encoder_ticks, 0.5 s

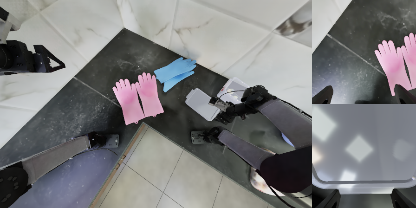R joints -37 69 32 -53 1 -82, 129 -401 31, 0 0 -100, 71 -70 0, 76. L joints 13 76 99 -84 7 10, 272 357 318, 47 0 -88, 3 -100 2, 92. Camera 55 5 566, 28 -3 -96, -4 -100 2
1629,2833,2417,1446,2058,1114,76,2200,2913,3170,1088,2129,2159,92

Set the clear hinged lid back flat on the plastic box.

1517,2798,2601,1224,2060,1011,60,2200,2913,3170,1088,2129,2159,92
